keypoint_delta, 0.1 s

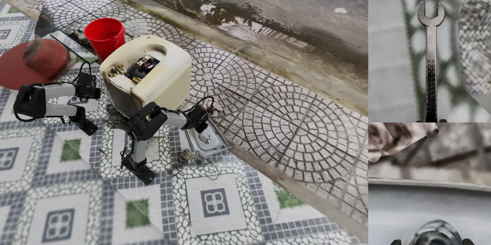R 115 963 534, 48 80 36, 60 0 -80, 47. L -571 967 763, 0 86 51, 100 1 -3, 13. Camera 983, 0 87 49, 100 0 0

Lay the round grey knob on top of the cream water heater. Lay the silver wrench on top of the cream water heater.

R499451499526499465473499538 L501452503489499502515500502
